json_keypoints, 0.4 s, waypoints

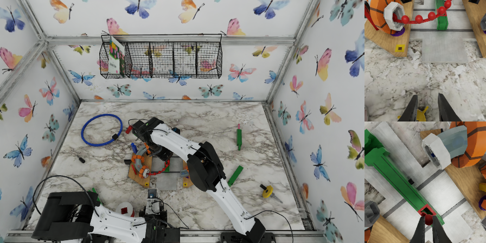R 331 8 72, 14 -24 -96, -63 -77 10, 12. L 128 45 39, 78 0 -62, 0 -100 1, 29. Camera -122 -60 883, 63 0 -78, 0 -100 0
{"right": {"points": [313.8, 37.3, 187.5, 341.2, 21.0, 70.7, 321.0, -4.0, 73.9]}, "left": {"points": [34.5, 45.0, 113.8, 128.4, 20.5, 39.1, 128.3, 69.1, 38.8]}}

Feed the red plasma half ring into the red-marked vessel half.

{"right": {"points": [308.2, 40.9, 182.3, 329.6, 19.6, 65.2, 307.0, 0.2, 68.4]}, "left": {"points": [34.7, 45.2, 113.9, 128.7, 20.5, 39.4, 128.6, 69.5, 39.1]}}
